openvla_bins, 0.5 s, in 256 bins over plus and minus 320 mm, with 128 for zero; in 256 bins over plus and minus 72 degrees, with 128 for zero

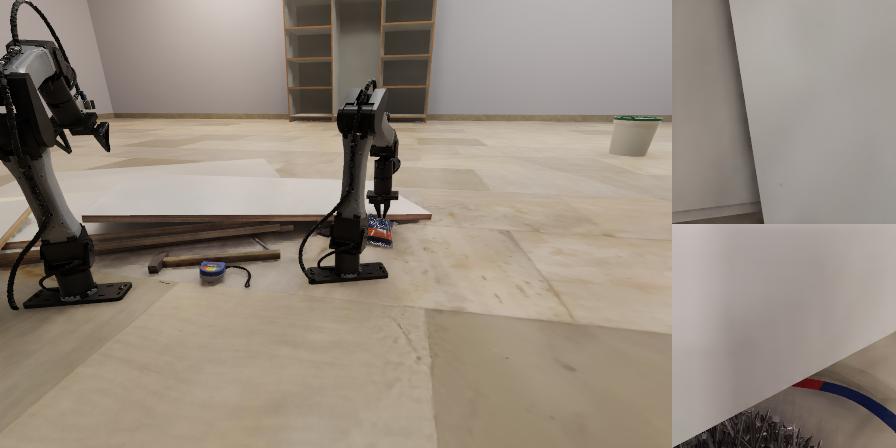R 151 -17 1105, 2 93 36, 99 4 -16, 9. L -671 -204 908, -6 67 74, 99 -8 14, 93. Camera 430, -1 -93 -36

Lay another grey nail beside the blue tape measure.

127 134 129 124 127 130 23 128 128 128 128 128 128 255
